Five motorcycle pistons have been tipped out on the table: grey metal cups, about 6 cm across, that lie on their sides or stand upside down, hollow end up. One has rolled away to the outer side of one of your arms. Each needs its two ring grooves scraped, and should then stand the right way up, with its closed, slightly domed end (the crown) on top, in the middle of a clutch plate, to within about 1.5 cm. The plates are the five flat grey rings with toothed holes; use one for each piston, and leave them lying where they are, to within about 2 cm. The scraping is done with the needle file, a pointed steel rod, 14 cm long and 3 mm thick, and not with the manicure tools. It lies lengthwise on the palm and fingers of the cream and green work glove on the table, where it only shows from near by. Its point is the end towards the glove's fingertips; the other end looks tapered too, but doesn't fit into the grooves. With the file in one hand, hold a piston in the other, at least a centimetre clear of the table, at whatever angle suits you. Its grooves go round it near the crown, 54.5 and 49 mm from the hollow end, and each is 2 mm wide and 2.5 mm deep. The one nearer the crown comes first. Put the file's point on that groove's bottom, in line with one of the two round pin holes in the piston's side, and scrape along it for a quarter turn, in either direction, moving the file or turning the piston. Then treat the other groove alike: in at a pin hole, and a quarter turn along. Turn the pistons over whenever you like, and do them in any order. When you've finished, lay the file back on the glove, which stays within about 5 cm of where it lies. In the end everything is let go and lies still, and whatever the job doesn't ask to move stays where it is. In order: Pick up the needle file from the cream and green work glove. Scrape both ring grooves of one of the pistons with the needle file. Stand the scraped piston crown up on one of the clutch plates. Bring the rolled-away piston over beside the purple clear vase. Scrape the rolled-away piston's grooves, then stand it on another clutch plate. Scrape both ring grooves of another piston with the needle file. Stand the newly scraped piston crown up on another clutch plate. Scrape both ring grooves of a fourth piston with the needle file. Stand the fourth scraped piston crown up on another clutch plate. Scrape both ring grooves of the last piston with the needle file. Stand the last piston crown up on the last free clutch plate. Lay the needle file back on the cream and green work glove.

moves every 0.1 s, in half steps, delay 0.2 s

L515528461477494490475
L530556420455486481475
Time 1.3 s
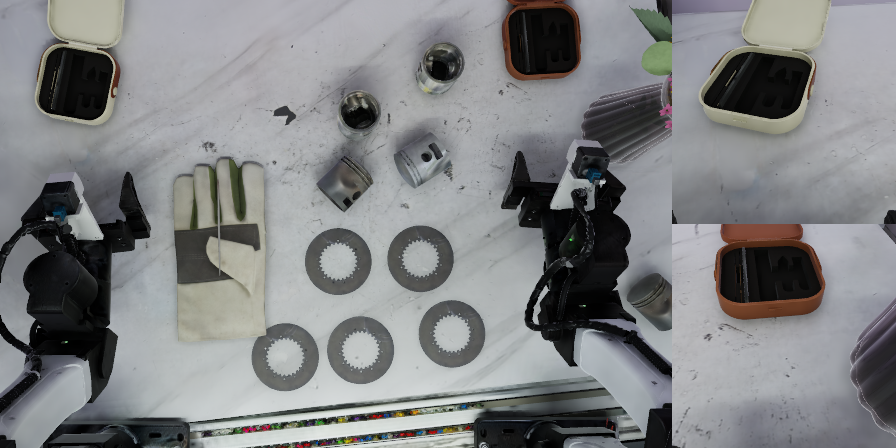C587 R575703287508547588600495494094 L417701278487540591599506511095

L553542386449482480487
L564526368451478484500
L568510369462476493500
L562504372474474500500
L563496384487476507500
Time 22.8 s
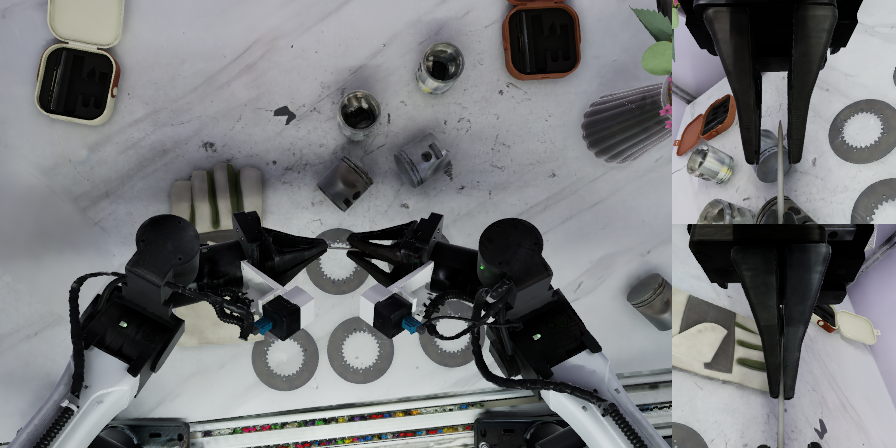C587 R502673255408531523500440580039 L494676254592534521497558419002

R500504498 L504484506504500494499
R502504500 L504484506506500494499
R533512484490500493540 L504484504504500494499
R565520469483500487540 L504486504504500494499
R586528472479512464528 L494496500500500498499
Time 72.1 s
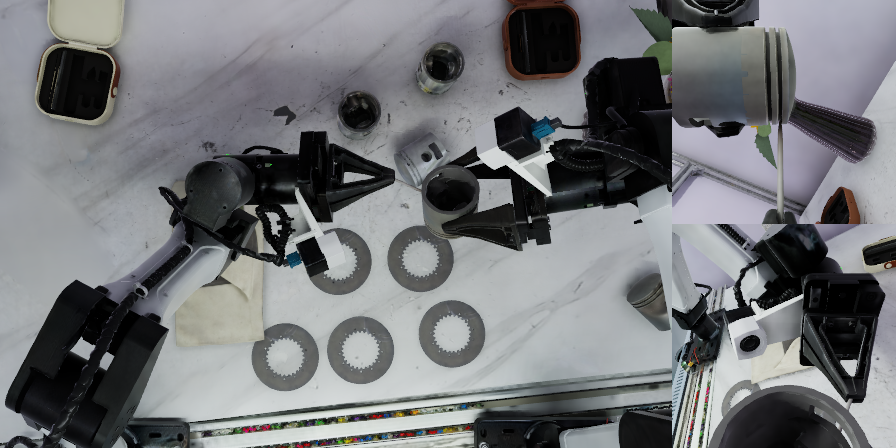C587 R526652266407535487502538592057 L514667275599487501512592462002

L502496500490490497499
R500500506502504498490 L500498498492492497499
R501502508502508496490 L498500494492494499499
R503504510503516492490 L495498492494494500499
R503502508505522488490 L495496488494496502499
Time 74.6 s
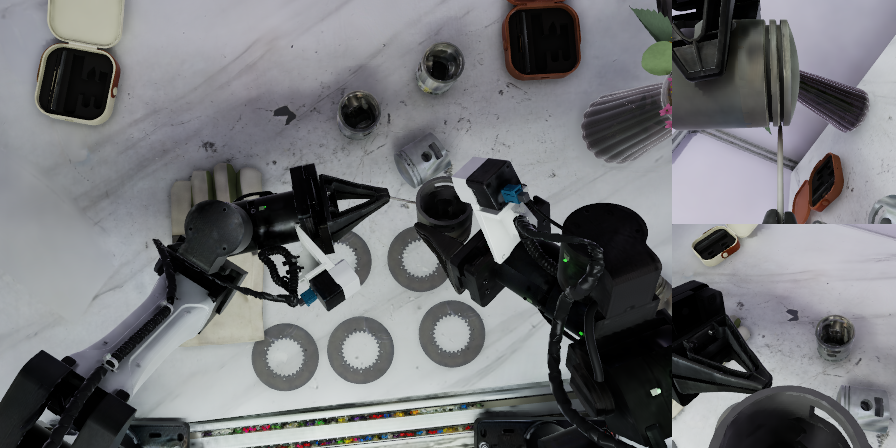C587 R524653265442561554575514564057 L512667269597497523513590457002

R535494535520558479490 L491486487502488500499
R536492533520558479490 L491484485502490500499
R536490533519554481490 L493482485504492500499
R536488533519552483490 L493480485504494498498
R536488531517544485490 L493480485504496496499
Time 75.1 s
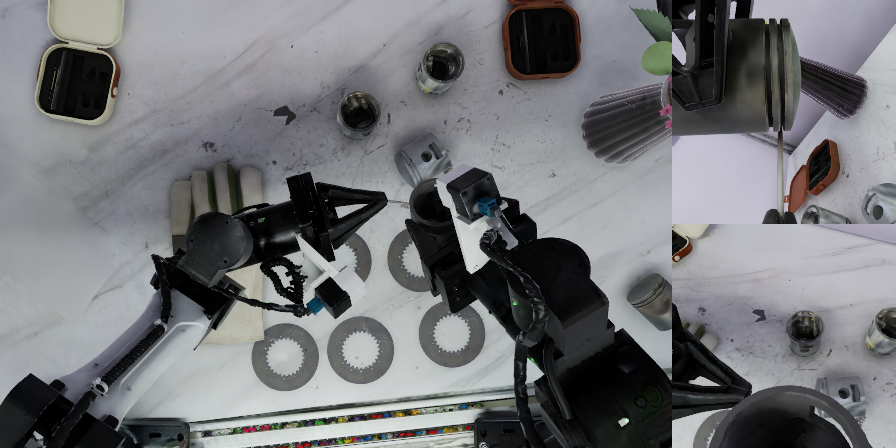C587 R523654265459563566587504550057 L512667268595501530513589457002

R532488530517538487490 L493478485504496496499
R532488530515532489490 L495478486506498494499
R528486530515528491490 L497476486506500494499
R528486528515524491490 L495476488506500494499
R526484528515522491490 L495478490506500494499
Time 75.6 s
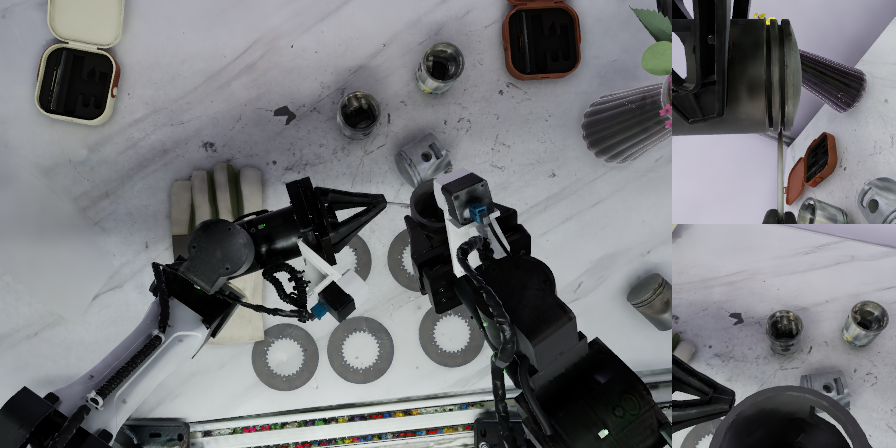C587 R524654265468563571591500541057 L512667268595502533513589456002

R526484526515522491490 L493478491506500494499
R526484526515520491490 L493480491506500494498
R524484524513520493490 L493478491506500494498
R522482522512516495490 L493478489506500494499
R517482517510514497490 L493478489506500494498
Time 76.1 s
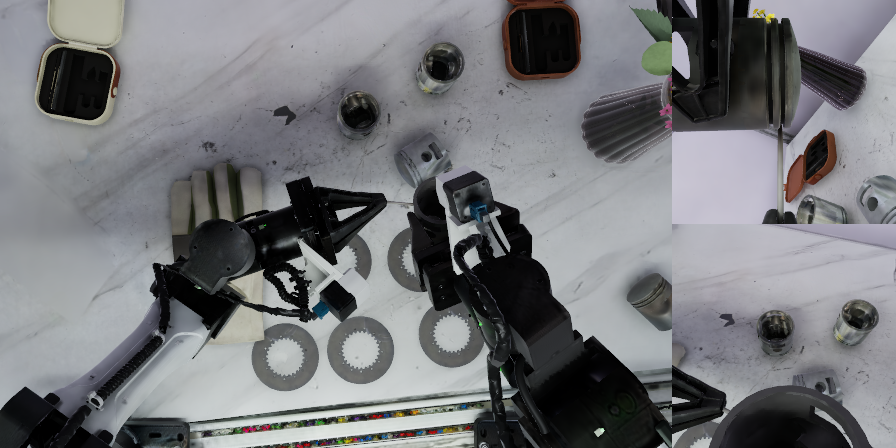C587 R526655266473563573593497537057 L512668268594503533513589456002

R511482513510508499490 L493478489506502494499
R505484508508506501490 L493482489506502494498
R500490504 L495488492504502496498
R496494500 L496492494
R494496498 L496498498
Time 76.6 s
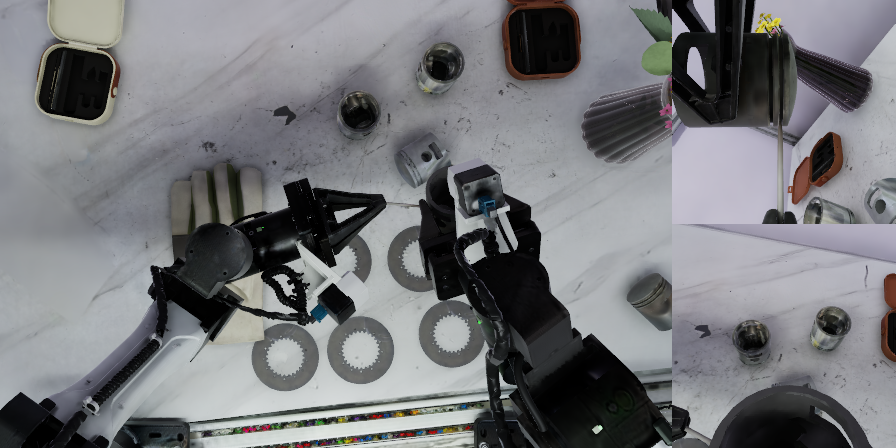C587 R528653269479560577595493531057 L511665267594500533515590458002

R494498496 L498502500
R494498496
R496498496 L500502504
R496498496 L500502502
R496498496
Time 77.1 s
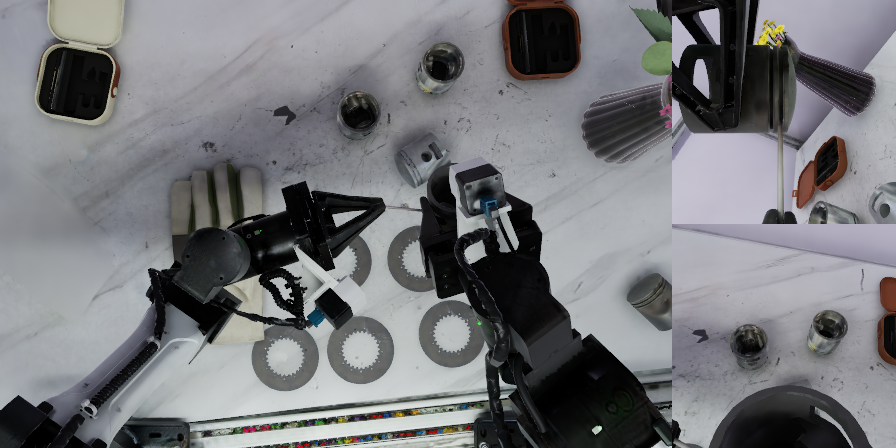C587 R528653269479559578595493530057 L511665267595499533515590459002

R496500498
R496498498
R496498498
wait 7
L494504506
L489506507
L487506507
L485508507
L488508505
R506500502 L492508503
R508502503 L494508504
R508502503 L496508504
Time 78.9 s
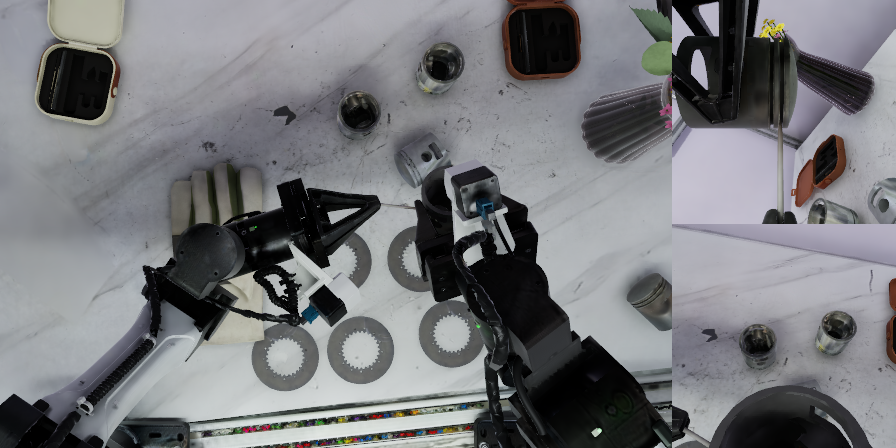C587 R526652268477560577594495533057 L510665267595499532515590458002

R508502503 L496508504
R508502503 L496508504
R508502503 L496508504
R508502503 L496506502
R508502503 L498506502
R508502503 L500506502
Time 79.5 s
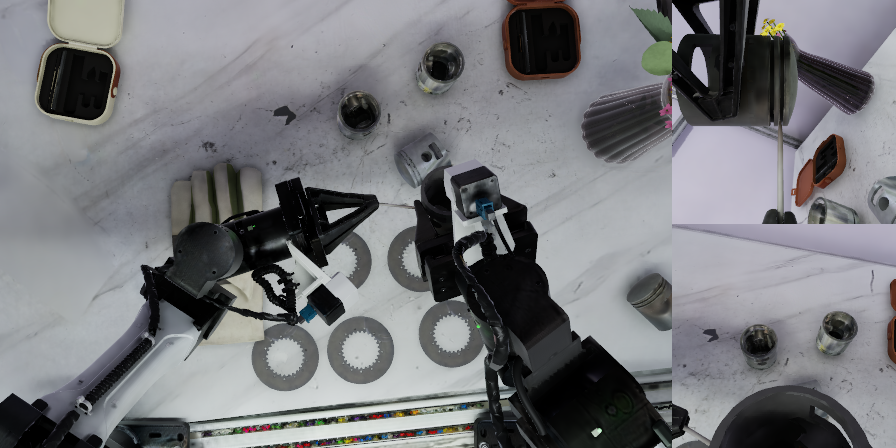C587 R526652268477559577594495533057 L509665267595499532515590458002

R506502500 L500506500
R504502500 L500508500
L500506500
L500504502
hold
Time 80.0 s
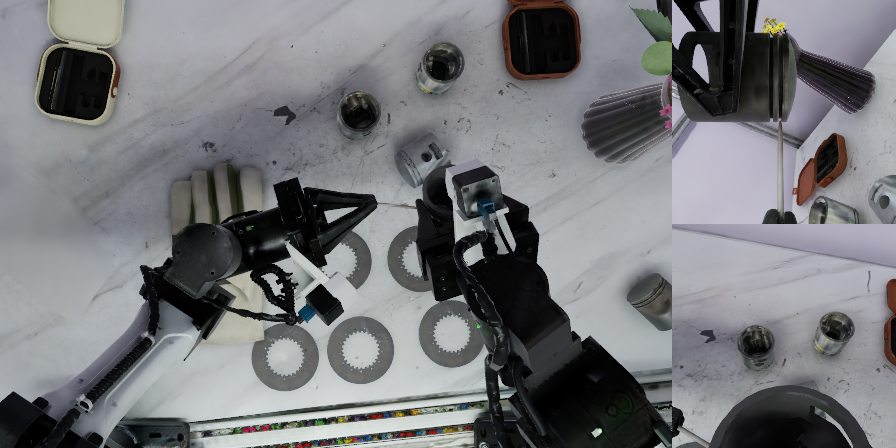C587 R527652269478559577595494532057 L509665267595499532515590459002

hold
R481502489495472508490 L496500500500506498499
R459502479491446515490 L494498500502512494498
R456500471488420525490 L497500508505518492499
R455500462485406533490 L503496512507520490499
R461504457483396537490 L513486517509524489499
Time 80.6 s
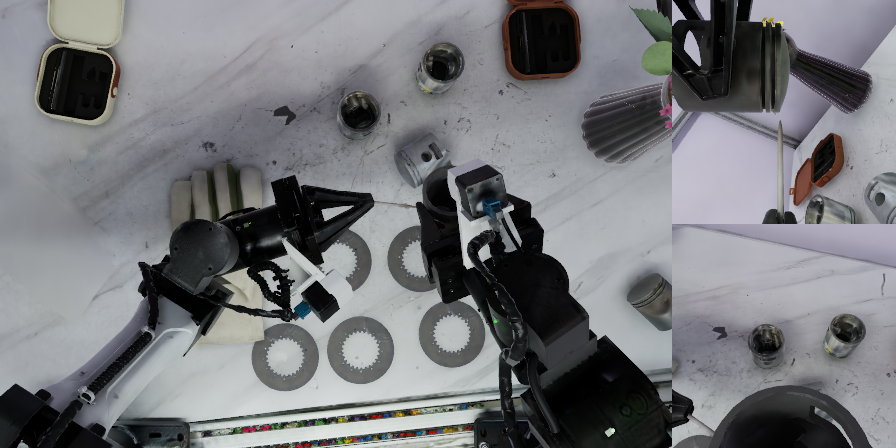C587 R527651268465560572590500544057 L507668268596499530515589457002

R462502451483392541490 L517476519511524489499
R464506447481392543490 L520472522511524489499
R466500447479394545490 L520476522509524489499
R472490448479402545490 L522476522507522488499
R478482448478410546490 L522478522507520490499
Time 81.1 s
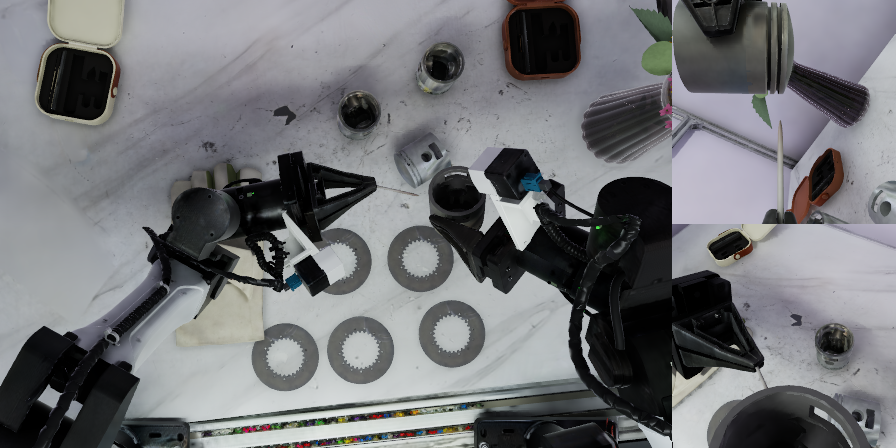C587 R528653267426555538556520580057 L510668274598493518514589457002

R481482454479424543490 L521476518507518492499
R485482459477438540490 L519476515507514492499
R486484469479456533490 L515478509504510494499
R490484479480472529490 L514482503504506496499
R490482479480484525490 L510486497
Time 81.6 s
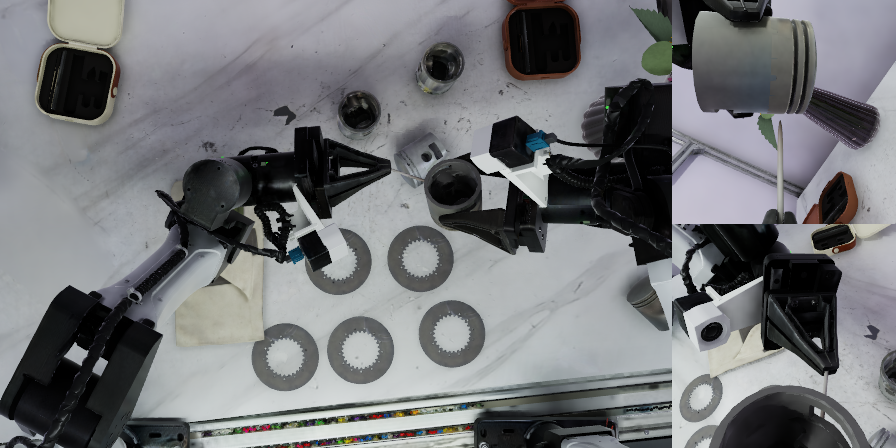C587 R527654269412547501516529595057 L514667278599488507514590458002

R492482477478492522490 L511488493
R490482477478496520490 L509490493
R489484481478498520490 L506490494
R489484483478500520490 L506490496
R491484483476500520490 L506492496
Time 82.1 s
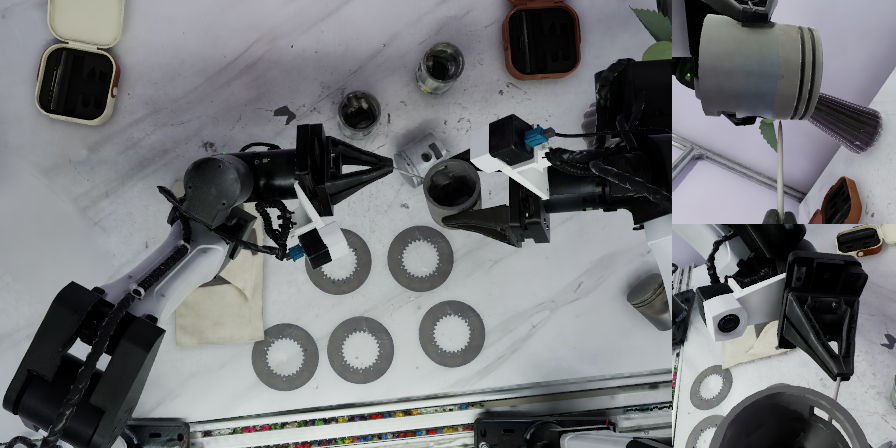C587 R527653268411546496509527596057 L514666278599487507514590459002

R491486485479500518490 L506492496
R493488487481500517490 L506492496
R495486490487500513490 L506492498
R497486492493500510490 L504492498
R498490496 L504492498
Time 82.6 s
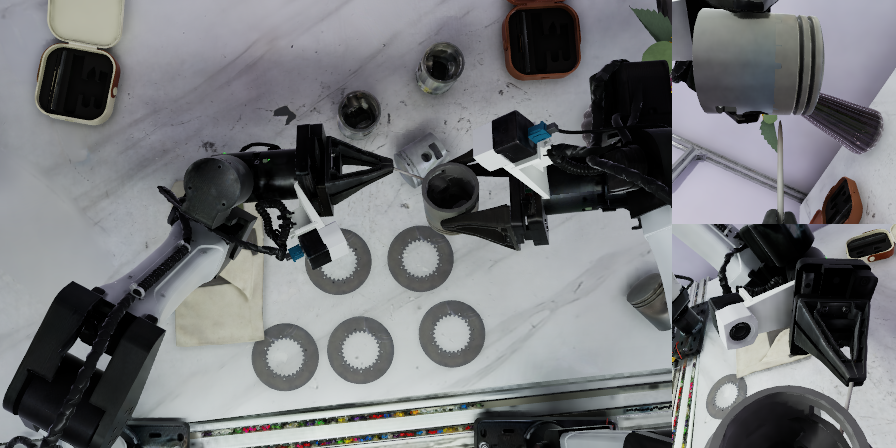C587 R526652267408539492507536593057 L514666278599487506514590459002

R498496500 L502494500
L502494502
L500494502
L500494502
L500496502
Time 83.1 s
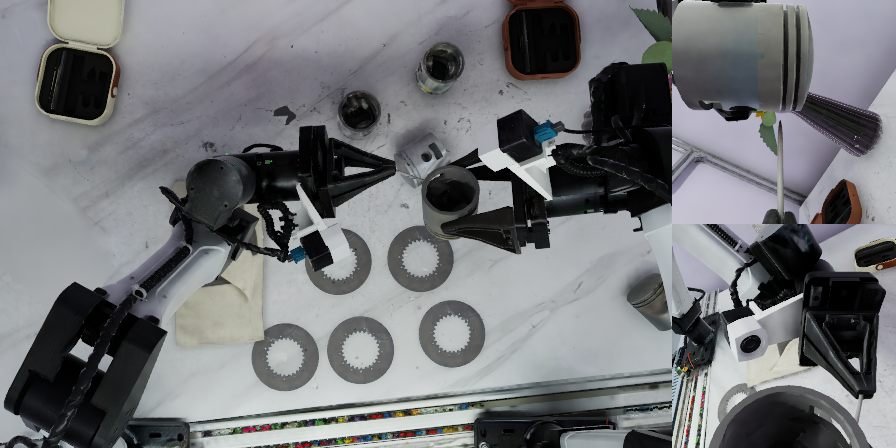C587 R525651266407536491506538592057 L514666277599487506514590459002

L500496502
L500496502
L498496502
hold
hold
